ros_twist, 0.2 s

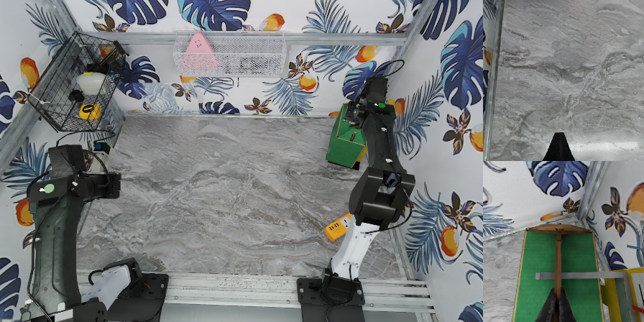R 542 -432 240, 67 -24 -70, -33 -94 1, 5. L 237 344 253, 56 0 -83, 0 -100 0, 0. Camera -116 -43 903, 56 3 -83, 3 -100 -1

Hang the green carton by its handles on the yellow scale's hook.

right_twist: {linear: {x: -0.001, y: 0.001, z: 0.002}, angular: {x: 0.00, y: 0.00, z: 0.00}}
right_gripper: {position: 0.000}
left_twist: {linear: {x: 0.000, y: 0.000, z: 0.000}, angular: {x: 0.00, y: 0.00, z: 0.00}}
left_gripper: {position: 0.000}
